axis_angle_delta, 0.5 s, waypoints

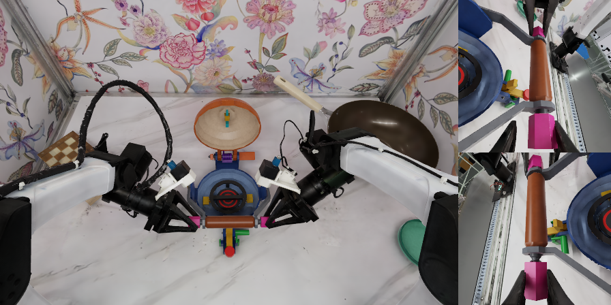R 233 -92 130, -37 73 -57, 85 2 -52, 22. L 230 81 120, -27 -89 -37, -78 -2 62, 38. Camera 8 8 696, 58 -1 -81, 0 -100 1

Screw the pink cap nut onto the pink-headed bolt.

right position: 0.0 0.0 0.0; gripper: 1.8
left position: -0.3 0.2 0.7; rotation: -0.08 1.00 0.01 18.9; gripper: 3.9
